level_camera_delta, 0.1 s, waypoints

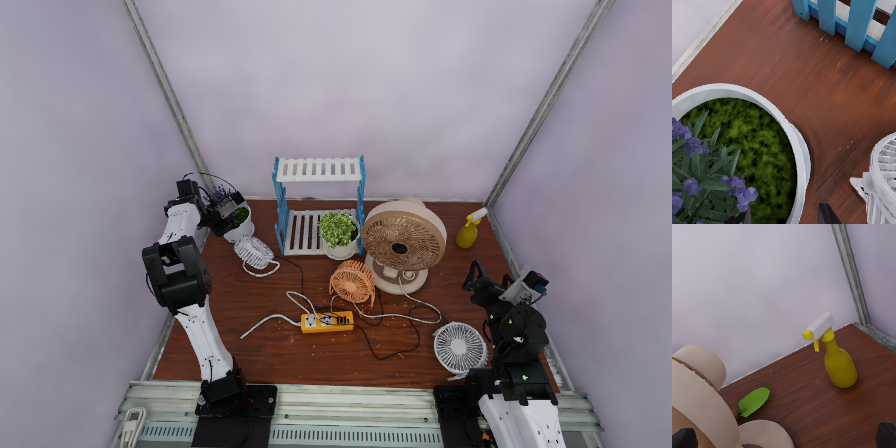R 376 624 369, 17 5 98, 89 41 -18, 93. L -359 748 646, 32 78 54, 63 25 -74, 35. Camera 883, -1 76 65, 100 1 0

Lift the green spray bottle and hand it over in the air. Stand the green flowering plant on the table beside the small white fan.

R500498502 L508464487499503499501
